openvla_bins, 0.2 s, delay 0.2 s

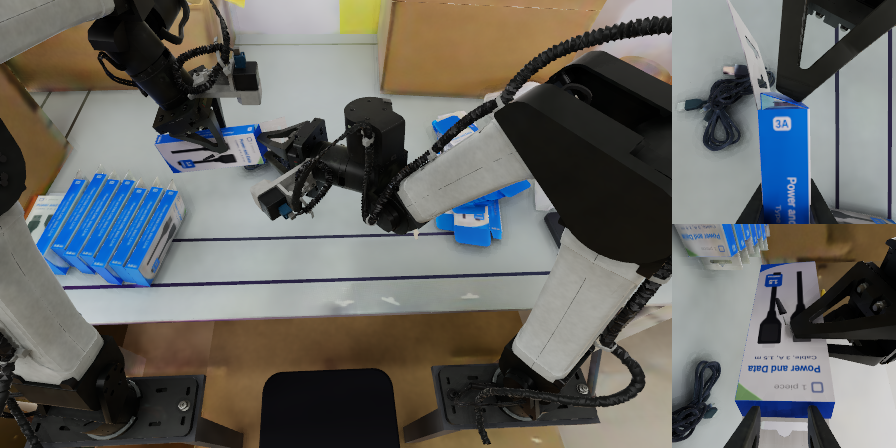R -102 -117 565, -88 -29 37, -11 -63 -77, 31. L -175 -127 560, 39 51 77, 6 82 -57, 22. Camera 554, 2 -55 -83

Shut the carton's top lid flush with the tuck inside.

127 128 128 128 128 128 80 127 128 128 128 128 128 52
